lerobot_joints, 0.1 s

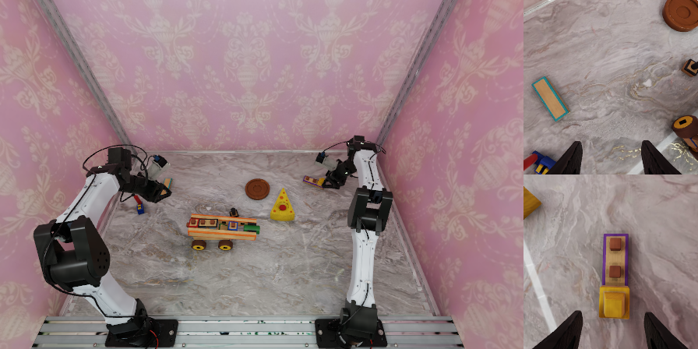R joints -10 153 147 -76 -30 -72, 540 -320 50, 20 46 -86, 90 -43 -2, 60. L joints 10 101 84 -49 27 40, 420 306 151, 43 -38 -82, -60 -80 6, 55. Camera -114 -57 872, 64 1 -77, 0 -100 -1
{"right_j1.pos": -10.1, "right_j2.pos": 152.8, "right_j3.pos": 146.6, "right_j4.pos": -76.2, "right_j5.pos": -29.8, "right_j6.pos": -72.4, "right_grip.pos": 65, "left_j1.pos": 10.4, "left_j2.pos": 101.0, "left_j3.pos": 83.9, "left_j4.pos": -49.1, "left_j5.pos": 26.8, "left_j6.pos": 40.2, "left_grip.pos": 60}

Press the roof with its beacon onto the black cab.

{"right_j1.pos": -8.6, "right_j2.pos": 151.4, "right_j3.pos": 140.6, "right_j4.pos": -69.4, "right_j5.pos": -29.1, "right_j6.pos": -69.7, "right_grip.pos": 66, "left_j1.pos": 10.4, "left_j2.pos": 101.0, "left_j3.pos": 83.9, "left_j4.pos": -49.1, "left_j5.pos": 26.8, "left_j6.pos": 40.2, "left_grip.pos": 60}
